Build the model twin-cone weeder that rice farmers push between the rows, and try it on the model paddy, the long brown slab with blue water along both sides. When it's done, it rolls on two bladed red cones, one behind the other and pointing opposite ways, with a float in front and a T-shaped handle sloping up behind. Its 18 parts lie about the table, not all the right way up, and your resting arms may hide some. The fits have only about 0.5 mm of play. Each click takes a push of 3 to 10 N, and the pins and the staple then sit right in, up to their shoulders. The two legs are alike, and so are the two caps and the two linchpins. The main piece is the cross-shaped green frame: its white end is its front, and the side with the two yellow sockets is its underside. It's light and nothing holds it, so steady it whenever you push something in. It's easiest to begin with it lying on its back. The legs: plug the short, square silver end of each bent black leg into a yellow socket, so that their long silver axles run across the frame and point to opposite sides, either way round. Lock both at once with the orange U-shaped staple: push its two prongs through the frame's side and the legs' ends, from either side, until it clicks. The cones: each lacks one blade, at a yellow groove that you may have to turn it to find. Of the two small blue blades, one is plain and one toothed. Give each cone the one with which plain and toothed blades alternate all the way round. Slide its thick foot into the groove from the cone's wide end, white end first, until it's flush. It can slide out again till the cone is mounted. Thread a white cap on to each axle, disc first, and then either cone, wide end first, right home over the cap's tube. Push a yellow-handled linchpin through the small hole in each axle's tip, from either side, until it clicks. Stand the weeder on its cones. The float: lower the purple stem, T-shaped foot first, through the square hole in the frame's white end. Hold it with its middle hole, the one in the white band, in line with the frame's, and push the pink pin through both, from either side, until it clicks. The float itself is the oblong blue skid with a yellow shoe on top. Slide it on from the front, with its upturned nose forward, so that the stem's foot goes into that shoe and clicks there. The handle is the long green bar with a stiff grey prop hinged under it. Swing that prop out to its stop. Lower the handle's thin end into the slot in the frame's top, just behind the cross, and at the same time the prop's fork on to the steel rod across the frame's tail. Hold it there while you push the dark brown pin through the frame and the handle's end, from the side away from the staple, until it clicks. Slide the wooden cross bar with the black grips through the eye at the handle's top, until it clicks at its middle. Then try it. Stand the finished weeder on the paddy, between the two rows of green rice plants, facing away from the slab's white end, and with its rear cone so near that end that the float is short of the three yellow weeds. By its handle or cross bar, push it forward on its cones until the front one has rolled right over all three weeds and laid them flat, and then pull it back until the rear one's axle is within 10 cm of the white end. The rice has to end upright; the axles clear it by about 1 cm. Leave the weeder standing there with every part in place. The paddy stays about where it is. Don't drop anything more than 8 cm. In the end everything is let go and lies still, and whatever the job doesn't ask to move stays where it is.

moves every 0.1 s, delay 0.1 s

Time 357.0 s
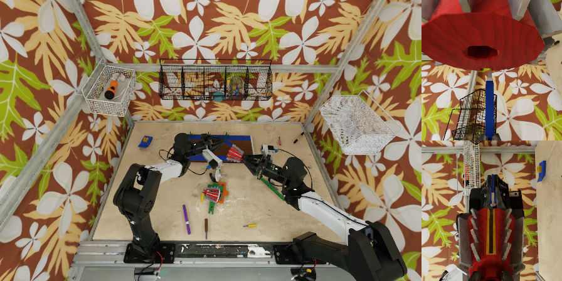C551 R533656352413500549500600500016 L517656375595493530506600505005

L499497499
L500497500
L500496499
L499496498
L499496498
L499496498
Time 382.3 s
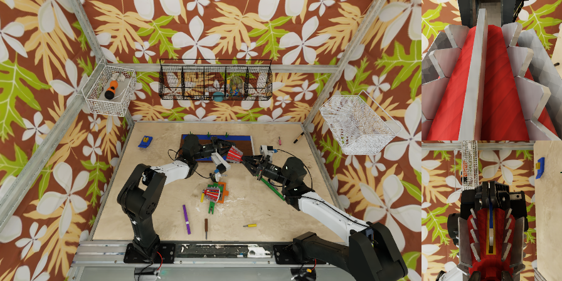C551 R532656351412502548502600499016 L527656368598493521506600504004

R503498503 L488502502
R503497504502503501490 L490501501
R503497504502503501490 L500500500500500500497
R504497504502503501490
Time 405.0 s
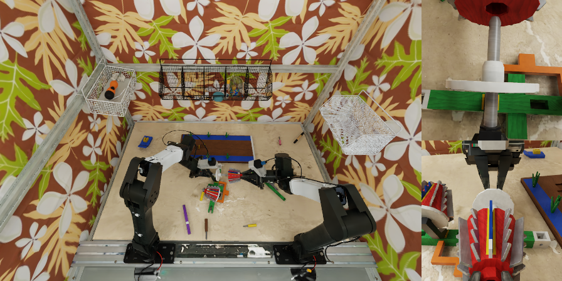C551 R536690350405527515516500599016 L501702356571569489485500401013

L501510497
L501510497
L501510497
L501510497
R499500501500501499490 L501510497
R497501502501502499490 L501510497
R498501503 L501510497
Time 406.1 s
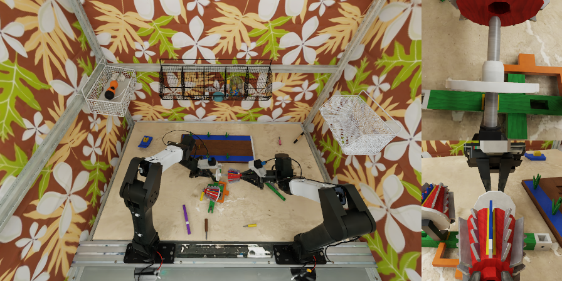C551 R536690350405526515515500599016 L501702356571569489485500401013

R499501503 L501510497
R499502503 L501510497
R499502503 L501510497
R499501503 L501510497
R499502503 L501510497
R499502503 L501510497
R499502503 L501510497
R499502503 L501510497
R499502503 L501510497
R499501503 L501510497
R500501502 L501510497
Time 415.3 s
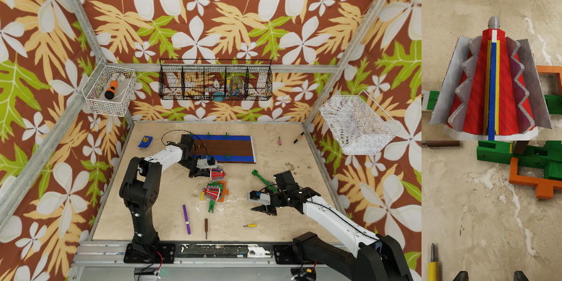C551 R547702317433574506502494600035 L500702357571569490487499401013

R518507474497493488500 L503510495502503502490
R515504479498494490500 L503510495502503502490
R513502481498494492500 L503510495501503502490
R511500482498494492500 L503510495502503502490
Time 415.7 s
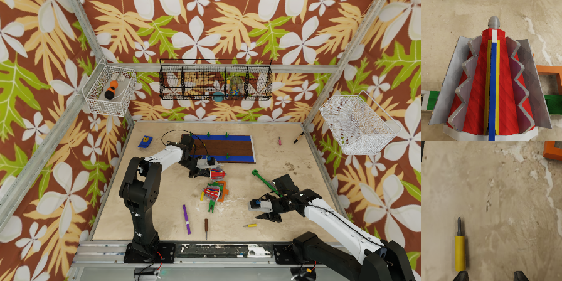C551 R551705311442581500495497600035 L500702357571569490487499401013

R511499483498495493500 L503509495502503502490
R510498485499495494500 L503510495502503502490
R509497486499495495500 L503510495501503502490
R509497486499495495500 L503510495501503502490
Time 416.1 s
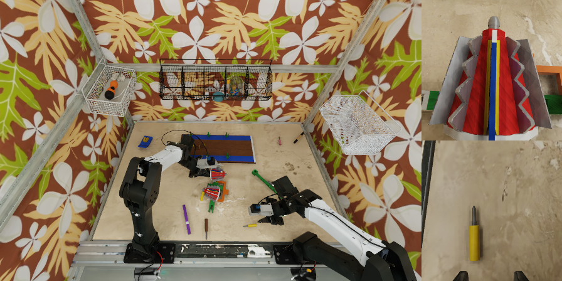C551 R553706308447585497491498600035 L500702357571569490487499401013

R508497486499495495500 L503510495502503502490
R507496489500496497500 L503510495502503502490
R506495492500497498500 L503510495502503502490
R505495494 L503510495502503502490
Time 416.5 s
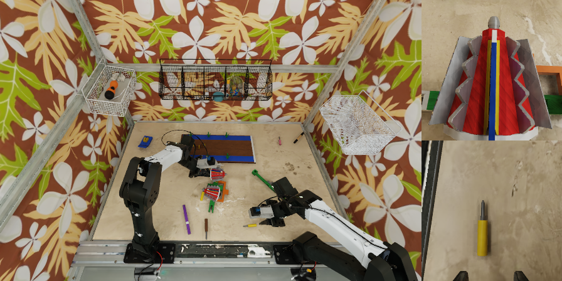C551 R554707306449586496488498599035 L500702357571569490487499401013

R504495494 L503510495502503502490
R504495494 L503510495502503502490
R504495494 L503510495502503502490
R504494494 L503510495502503502490
R504494494 L503510495502503502490
R503494494 L503510495502503502490
R503494495 L503510495501503502490
R503494495 L503510495501503502490
R503494495 L503510495502503502490
R503494495 L503510495502503502490
R503494495 L503510495502503502490
R503495495 L503510495502503502490
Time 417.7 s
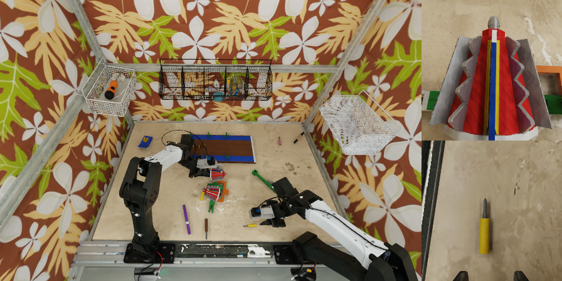C551 R554706306450586495487498599035 L500702357571569490487499401013

R503497496 L503510495502503502490
R502499497 L503510495502503502490
L503510495502503502490
L503510495502503502490
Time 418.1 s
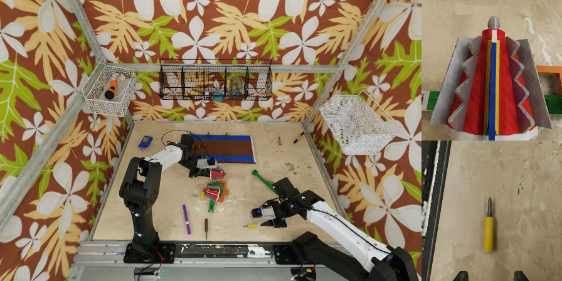C551 R555705305450587495486498599035 L500702357571569490487499401013

L503510495502503502490
L503509495502503502490
R499502500 L503510495502503502490
R498505500 L503510495502503502490
R497508500500501500500 L503510495501503502490
R497511498 L503510495502503502490
R498511498 L503510495502503502490
R498513497498503499500 L503510495502503502490
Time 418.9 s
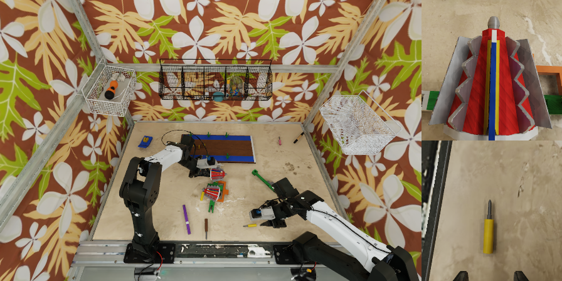C551 R554706305450586495485497599035 L500702357571569490487499401013

R498514498498503499500 L503510495502503502490
R497516497498503499500 L503510495502503502490
R497517498498503499500 L503510495502503502490
R498514498498503499500 L503510495502503502490
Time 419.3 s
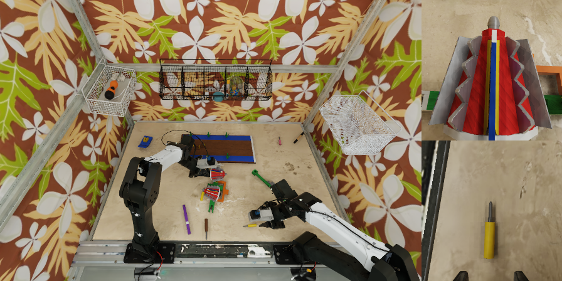C551 R553708304450587495486497599035 L500702357571569490487499401013

R498514498498503500500 L503510495502503502490
R498514498498503500500 L503510495502503502490
R497516497498503499500 L503510495502503502490
R497516497498502499500 L503510495502503502490
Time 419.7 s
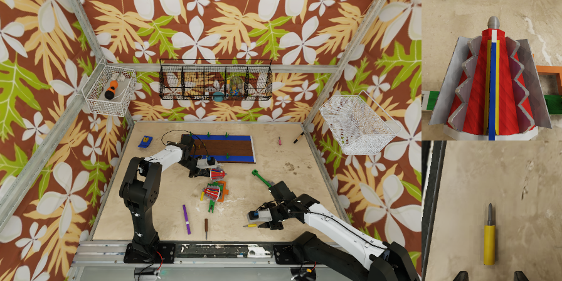C551 R552710304450586495487498599035 L500702357571569490487499401013

R498513498498502499500 L503510495502503502490
R498513499498503500500 L503510495502503502490
R498514499498503500500 L503510495502503502490
R497516497498502499500 L503510495502503502490
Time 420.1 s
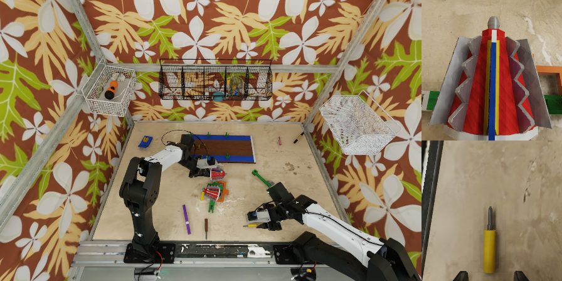C551 R551712304450586496488498599035 L500702357571569490487499401013

R498513497 L503510495502503502490
R498513498 L503509495502503502490
R498514499 L503510495502503502490
R499514497 L503510495502503502490
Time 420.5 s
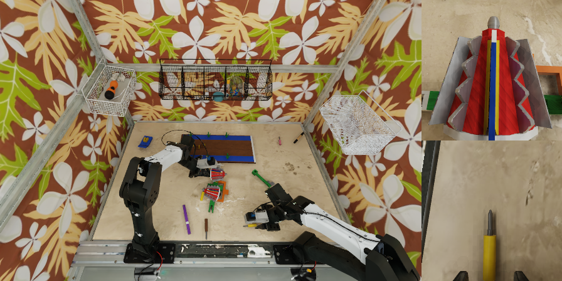C551 R550714304450586495487498599035 L500702357571569490487499401013

R498514497 L503510495502503502490
R497514498 L503510495502503502490
R498513498 L503510495502503502490
R499514498499503500500 L503510495502503502490
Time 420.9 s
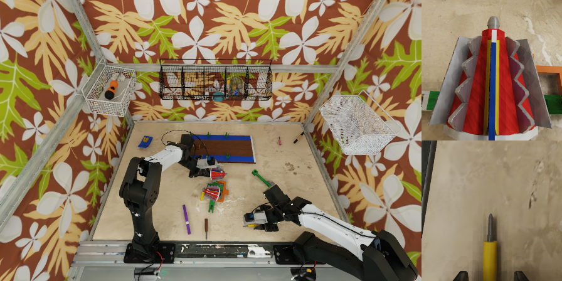C551 R549717304450587495487499599035 L500702357571569490487499401013

R499514498 L503510495502503502490
R500516498 L503510495502503502490
R500515498 L503510495501503502490
R500512499 L503510495502503502490
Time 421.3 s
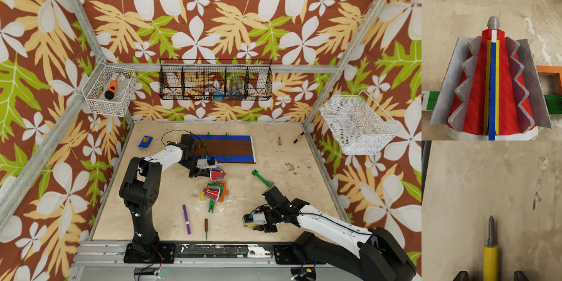C551 R549719304450586495488498599035 L500702357571569490487499401013

R500500500500500500500 L503510495502503502490
R500500500 L503510495502503502490
L503510495502503502490
L503510495502503502490
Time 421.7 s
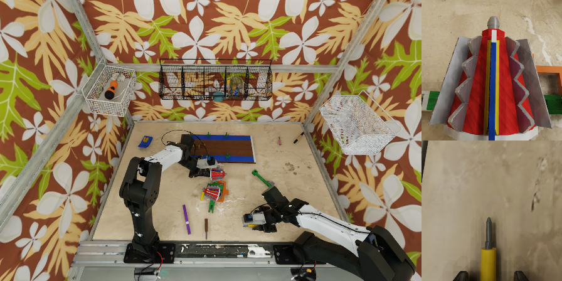C551 R548719304449586496488498599035 L500702357571569490487499401013

L503510495502503502490
L503510495502503502490
L503510495502503502490
L503510495502503502490
L503510495502503502490
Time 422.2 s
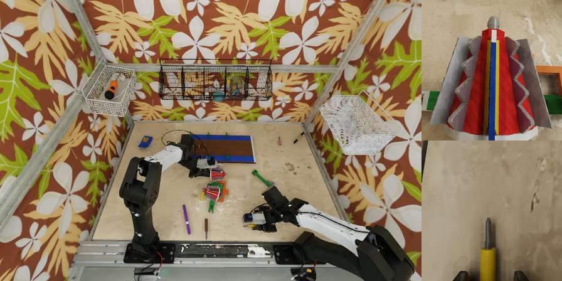C551 R548719304450586495488499599035 L500702357571569490487499401013

L503510495502503502490
L503510495502503502490
R500500500501500501466 L503510495502503502490
R500500500501500501466 L503510495502503502490
R500500500501500501486 L503510495502503502490
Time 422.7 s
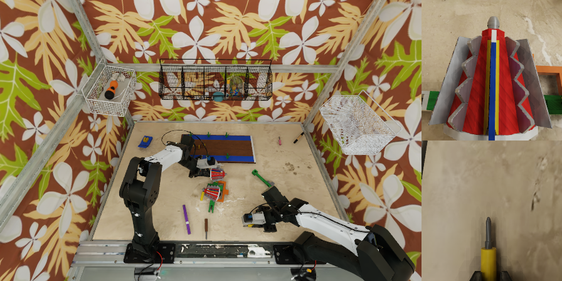C551 R548719304450586495488499599010 L500702357571569490487499401013

R500500500501500501491 L503510495502503502490
R500500500501500501491 L503510495502503502490
R500500500501500501491 L503510495502503502490
L503510495501503502490
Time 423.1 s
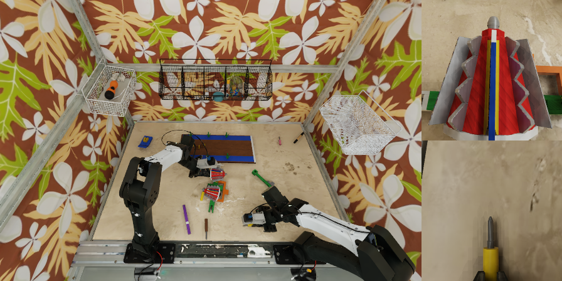C551 R548719304449586496488498599010 L500702357571569490487499401013

R501502499 L503510495502503502490
R501491498 L503510495502503502490
R501479498 L503510495502503502490
R498470501499505500491 L503510495502503502490
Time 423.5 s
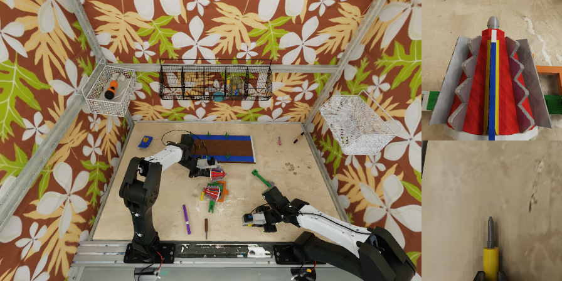C551 R549717304449586497488497599010 L500702357571569490487499401013

R495465505498509499491 L503510495502503502490
R493470505495515499491 L503510495502503502490
R493475506493520498491 L503510495501503502490
R493480507493523499491 L503510495502503502490
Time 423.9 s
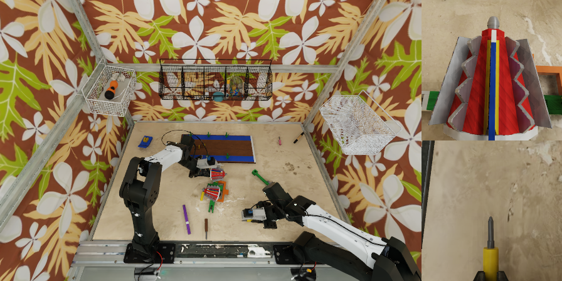C551 R545707306447585502497496600010 L500702357571569490487499401013

R492481510493525500491 L503510495502503502490
R490481513494527502491 L503510495502503502490
R489481515495527503491 L503510495502503502490
R487481516496528505491 L503510495502503502490
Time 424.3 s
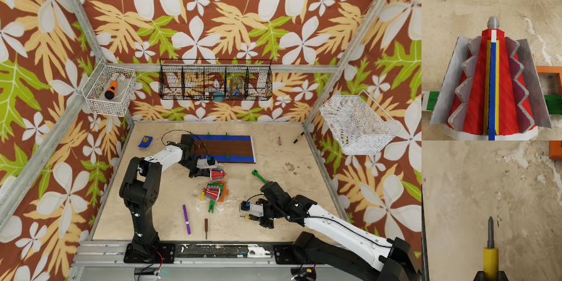C551 R543703308449586508518502598010 L500702357572569490487499401013

R486479519497528507491 L503510495502503502490
R484478521497528509491 L503510495502503502490
R483477522498528510491 L503510495502503502490
R482478522498527511491 L503510495502503502490
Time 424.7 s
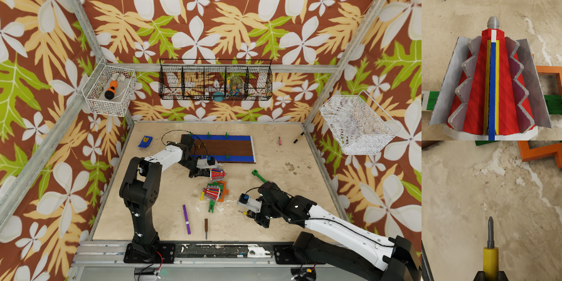C551 R540701311449584516540507591010 L500702357572569490487499401013

R481478522498527512491 L503510495502503502490
R481479523497527513491 L503510495502503502490
R481479523497527514491 L503510495501503502490
R480480523497527515491 L503510495502503502490
